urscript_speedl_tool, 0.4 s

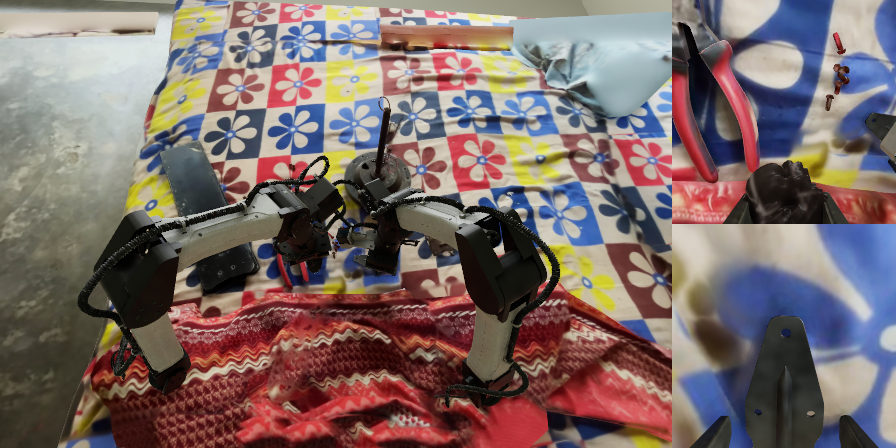R 126 849 433, -6 100 2, 25 0 97, 63. L -37 773 409, 14 97 17, 96 -18 22, 38. Camera 864, 2 84 54, 100 -2 0

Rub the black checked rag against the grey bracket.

speedl(in_tool([-0.002, 0.005, -0.104, -0.02, 0.00, 0.13]), a=5) # right
rq_move(82) # right
speedl(in_tool([0.000, -0.001, 0.000, -0.01, 0.00, 0.00]), a=5) # left
rq_move(255) # left
